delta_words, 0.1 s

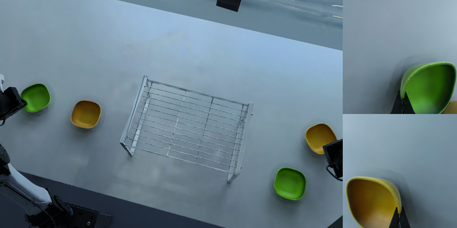R 494 1024 218, 2 90 44, 38 40 -83, 2. L -488 1026 378, 26 90 35, 82 -39 41, 2. Camera 1057, 0 95 32, 100 0 0

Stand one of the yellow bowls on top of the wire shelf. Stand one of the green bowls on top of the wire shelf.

R left 15 up 48 away 2 ccw 2 close 2 L right 16 up 49 near 2 cw 1 close 2
